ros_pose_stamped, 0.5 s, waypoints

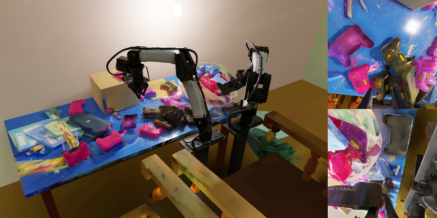R 110 -145 177, 41 21 -89, -91 2 -42, 8. L 315 334 166, 13 -15 -98, 36 -91 18, 25. Camera -777 828 864, 72 -42 -55, -50 -86 0
right_pose: {position: {x: 0.1102, y: -0.1451, z: 0.1766}, orientation: {x: -0.695, y: 0.678, z: -0.076, w: 0.226}}
right_gripper: {position: 0.0081}
left_pose: {position: {x: 0.3150, y: 0.3338, z: 0.1664}, orientation: {x: 0.977, y: 0.188, z: 0.049, w: 0.085}}
left_gripper: {position: 0.0254}

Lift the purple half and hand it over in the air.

right_pose: {position: {x: 0.0828, y: -0.1880, z: 0.1373}, orientation: {x: -0.695, y: 0.694, z: 0.058, w: 0.180}}
right_gripper: {position: 0.0000}
left_pose: {position: {x: 0.3347, y: 0.3998, z: 0.1381}, orientation: {x: 0.989, y: -0.124, z: 0.045, w: 0.069}}
left_gripper: {position: 0.0260}
